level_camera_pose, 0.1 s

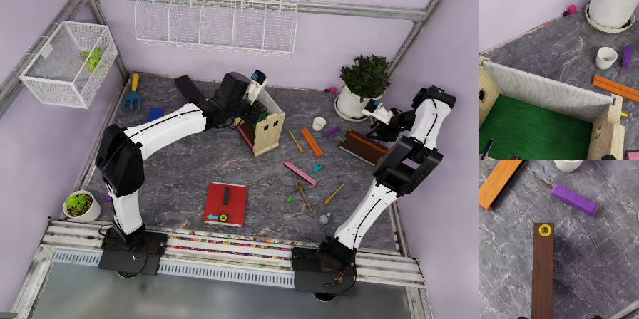R 490 742 552, -35 88 33, 56 -8 82, 36. L 76 650 578, 60 56 57, 71 -5 -70, 47. Camera 888, 2 87 50, 100 -2 0
R623686388465588533556492582036 L519662395560556557571495430047

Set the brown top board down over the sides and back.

R621688386459586529558500582036
